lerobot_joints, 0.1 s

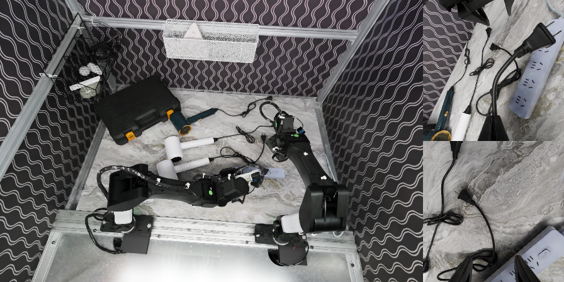R joints 7 82 59 -42 5 57, 331 -281 131, 43 -5 -90, -71 -64 -30, 43. L joints -78 105 65 1 -43 19, 210 -129 149, 79 -41 -46, -61 -44 -66, 4. Camera -163 -30 988, 51 2 -86, 7 -100 1
{"right_j1.pos": 7.2, "right_j2.pos": 82.0, "right_j3.pos": 58.8, "right_j4.pos": -42.3, "right_j5.pos": 5.2, "right_j6.pos": 56.7, "right_grip.pos": 46, "left_j1.pos": -77.7, "left_j2.pos": 104.7, "left_j3.pos": 64.7, "left_j4.pos": 1.4, "left_j5.pos": -43.0, "left_j6.pos": 18.7, "left_grip.pos": 4}

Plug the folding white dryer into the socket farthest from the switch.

{"right_j1.pos": 7.5, "right_j2.pos": 85.0, "right_j3.pos": 66.7, "right_j4.pos": -58.1, "right_j5.pos": -1.0, "right_j6.pos": 66.6, "right_grip.pos": 45, "left_j1.pos": -78.8, "left_j2.pos": 107.4, "left_j3.pos": 64.6, "left_j4.pos": 13.3, "left_j5.pos": -55.9, "left_j6.pos": 31.3, "left_grip.pos": 0}
